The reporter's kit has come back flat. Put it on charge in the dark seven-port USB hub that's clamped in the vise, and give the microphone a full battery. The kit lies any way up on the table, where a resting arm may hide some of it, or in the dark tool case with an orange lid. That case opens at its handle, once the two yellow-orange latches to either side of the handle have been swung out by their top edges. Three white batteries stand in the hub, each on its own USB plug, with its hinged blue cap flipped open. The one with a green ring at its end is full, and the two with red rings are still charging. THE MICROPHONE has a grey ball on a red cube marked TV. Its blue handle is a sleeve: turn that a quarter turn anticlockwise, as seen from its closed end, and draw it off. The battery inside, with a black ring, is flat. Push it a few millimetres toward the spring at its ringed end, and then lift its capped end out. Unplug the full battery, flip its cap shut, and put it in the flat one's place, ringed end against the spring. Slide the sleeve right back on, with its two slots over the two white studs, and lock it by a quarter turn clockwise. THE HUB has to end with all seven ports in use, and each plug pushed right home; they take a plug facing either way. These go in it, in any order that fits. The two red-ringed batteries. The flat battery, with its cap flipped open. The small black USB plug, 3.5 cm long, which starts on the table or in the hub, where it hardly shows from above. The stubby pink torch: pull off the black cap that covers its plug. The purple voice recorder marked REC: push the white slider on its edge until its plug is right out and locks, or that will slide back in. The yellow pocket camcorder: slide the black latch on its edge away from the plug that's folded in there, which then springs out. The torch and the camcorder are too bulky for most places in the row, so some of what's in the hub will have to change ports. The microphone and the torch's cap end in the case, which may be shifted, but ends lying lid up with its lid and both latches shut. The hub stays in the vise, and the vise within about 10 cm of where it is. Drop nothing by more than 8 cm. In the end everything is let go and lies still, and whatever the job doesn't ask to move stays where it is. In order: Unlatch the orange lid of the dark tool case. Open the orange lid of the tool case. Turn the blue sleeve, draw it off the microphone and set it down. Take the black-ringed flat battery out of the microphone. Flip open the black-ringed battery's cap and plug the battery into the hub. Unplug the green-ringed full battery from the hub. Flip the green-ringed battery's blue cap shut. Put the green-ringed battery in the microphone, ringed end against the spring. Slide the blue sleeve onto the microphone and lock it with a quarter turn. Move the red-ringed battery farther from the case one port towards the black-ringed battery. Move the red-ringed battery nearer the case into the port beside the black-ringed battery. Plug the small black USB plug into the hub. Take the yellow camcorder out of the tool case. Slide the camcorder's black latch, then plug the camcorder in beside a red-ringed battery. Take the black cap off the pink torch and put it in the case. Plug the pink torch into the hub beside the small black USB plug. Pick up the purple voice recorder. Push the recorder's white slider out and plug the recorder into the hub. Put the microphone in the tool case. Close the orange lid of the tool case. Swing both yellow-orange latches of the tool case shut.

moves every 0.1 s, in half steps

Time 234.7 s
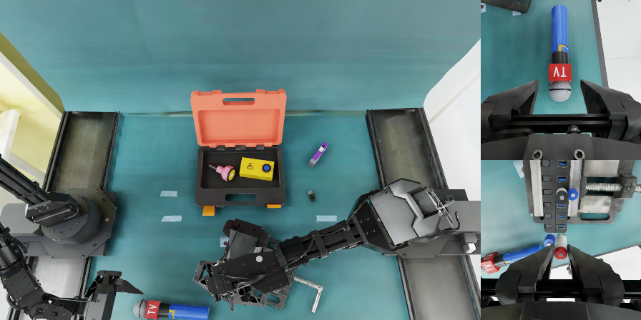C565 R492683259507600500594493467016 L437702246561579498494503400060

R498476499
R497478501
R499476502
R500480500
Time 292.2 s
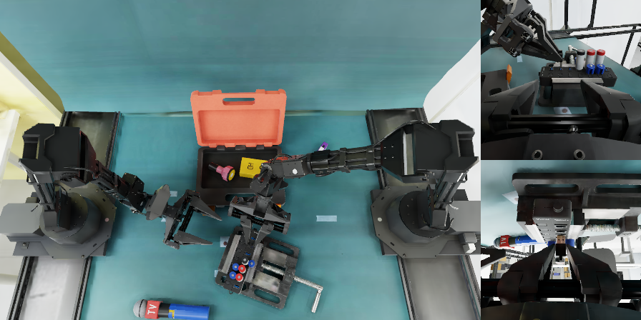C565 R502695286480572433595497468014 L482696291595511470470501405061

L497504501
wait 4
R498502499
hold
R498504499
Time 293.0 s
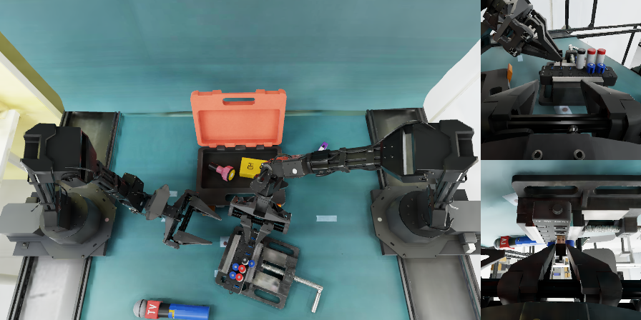C565 R502696286481572433595496468014 L482696291595511470470501405061

R498506499
R498508499
R501508498
R501506498
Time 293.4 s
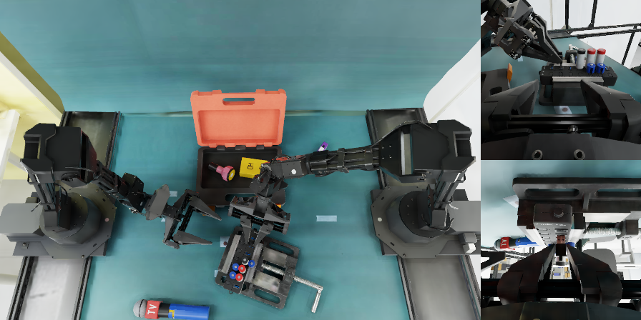C565 R502697286480572433595497468014 L482696291595511470470501405061

R501508498
R501508498
R501510498
R501506498
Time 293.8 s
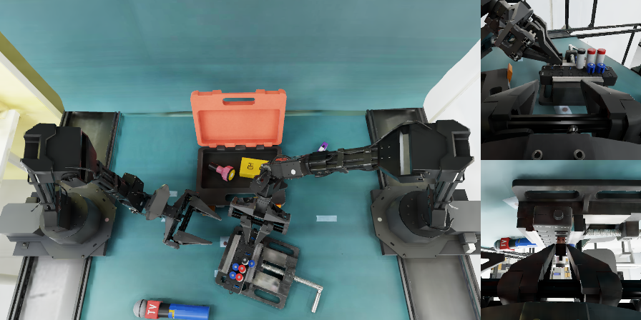C565 R502698286480572433595497468014 L482696291595511470470501405061

R501506498
R501506498
R501506498
R501504498
R503504499
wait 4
R504510500
R507518499501496496490
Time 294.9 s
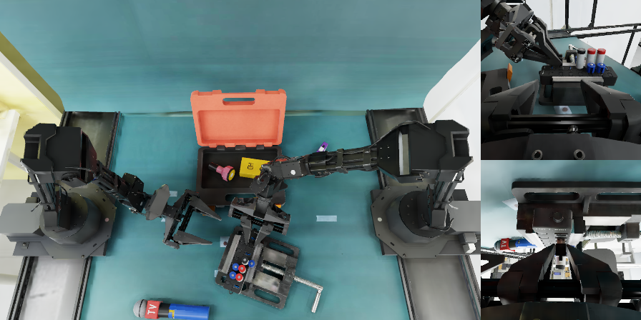C565 R502699286480572433595497468014 L482696291595511470470501405061

R511526500502496494490
R513532501503496493490
R516532502505496493490
R518536503505496493490
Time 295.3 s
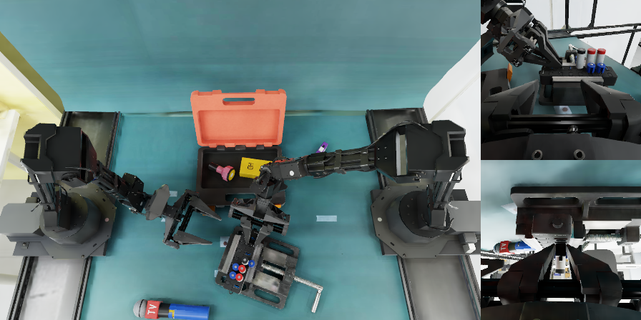C565 R502700286480572433595496468014 L482696291595511470470501405061

R516534502505496493490
R516532502505496493490
R510518502504498495490
R504508500501498498490
R501502498500500500490
R497496497499500502490
R499496497
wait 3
R499500497500500500540
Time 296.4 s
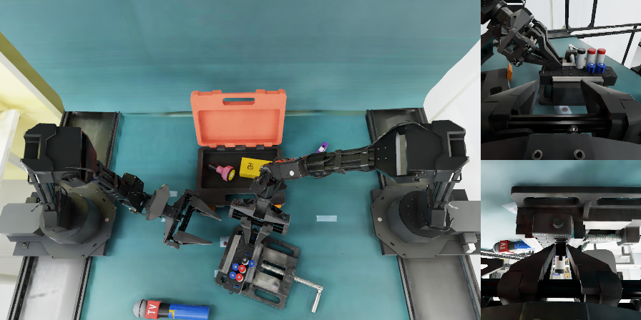C565 R502700286480572433595497469017 L482696291595511470470501405061

R499498497500500500540
R501496498500498500540
R499496497498500499535
R499496497498500499521
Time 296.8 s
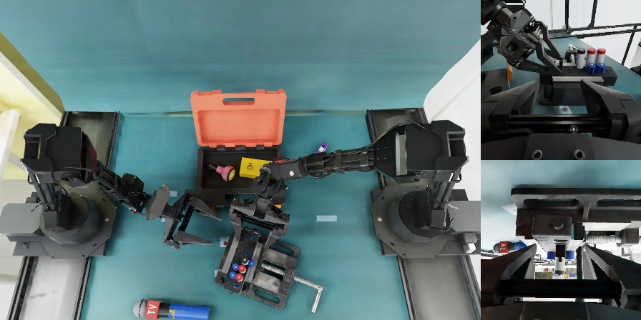C565 R502700286481572433595497469071 L482696291595511470470501405061

R499496497498500499509
R497496497
R496496499
hold
R504476521
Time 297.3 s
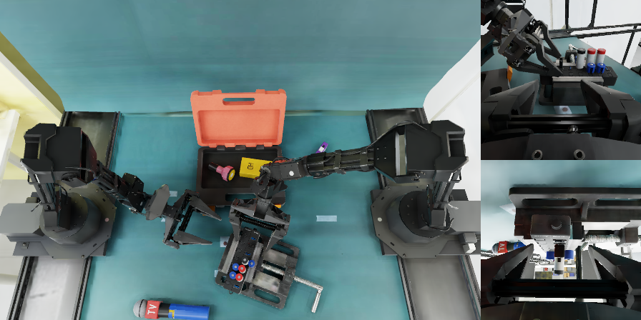C565 R503700286482572433595496469076 L482696291595511470470501405061

R511450543
R508446561507492509500
R498448570514486519500
R493460566520478525500
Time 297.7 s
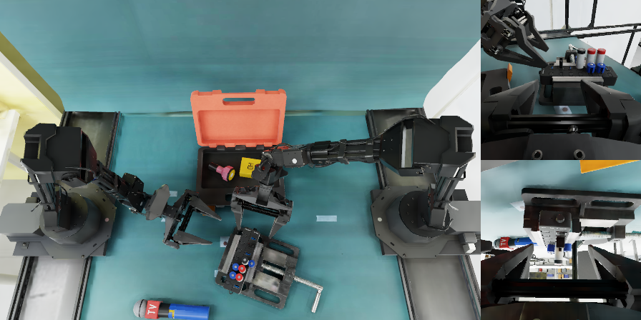C565 R504695294483573434597500475076 L482696291595511470470501405061

R492470557523472529500
R490474556526470528500
R491476555524468527500
R491478555524468525500
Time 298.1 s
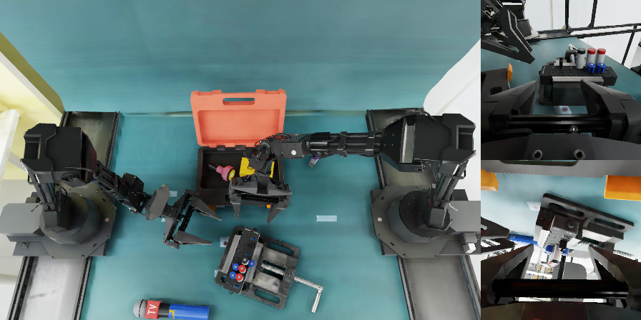C565 R503692301485579441599516496076 L482696291595511470470501405061

R493484555525468523500
R493488555526468521500
R494492553525466519500
R494496552526466517500
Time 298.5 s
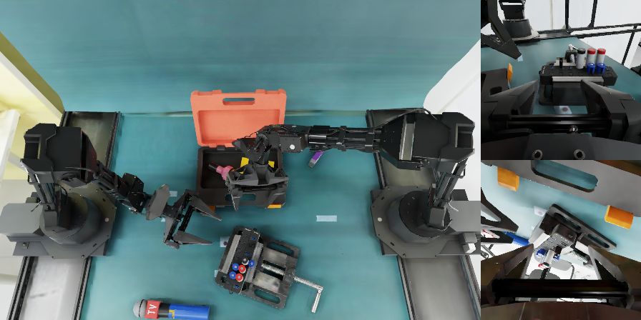C565 R502690308487585450594526520076 L482696291595511470470501405061

R494498553524466516500
R494500553524464514500
R495502554524466514500
R495504556525464512500
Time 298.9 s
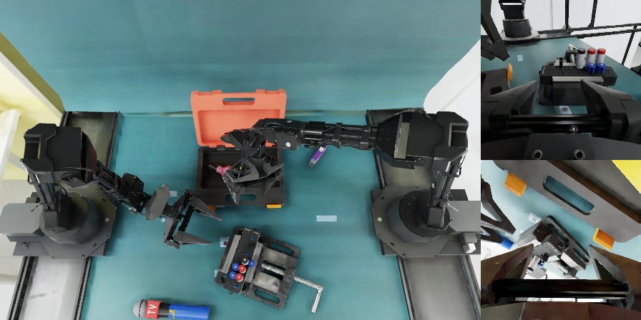C565 R502691315490591459585529545076 L482696291595511470470501405061

R495502556525464512500
R493502555523464512500
R495502556524464510500
R494504558525464508500
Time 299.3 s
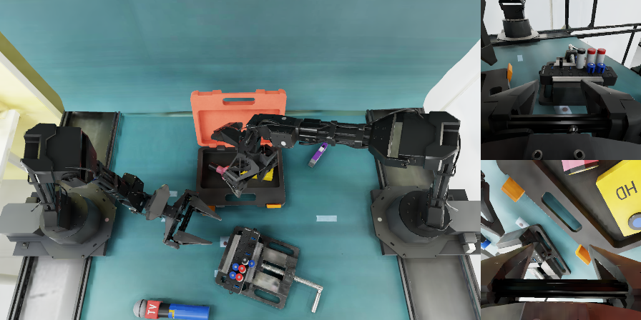C565 R501692322494595470570526567076 L482696291595511470470501405061

R494504558525464508500
R494506558525464508500
R493504560524464505500
R492506562524464505500
